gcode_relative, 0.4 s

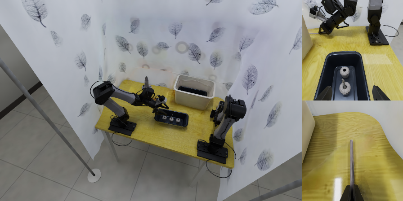R 336 -350 16, 82 -5 -58, -7 -100 -1, 6. L 125 31 145, 0 -94 -34, -100 0 0, 59. Camera -570 -74 998, 65 21 -73, 31 -95 0

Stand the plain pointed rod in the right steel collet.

T1 G91 G1 X-7.8 Y4.7 Z4.7 A1.3 B3.4 C-1.3 S0.0
T2 G91 G1 X0.0 Y0.0 Z0.0 A0.0 B0.0 C0.0 S60.2
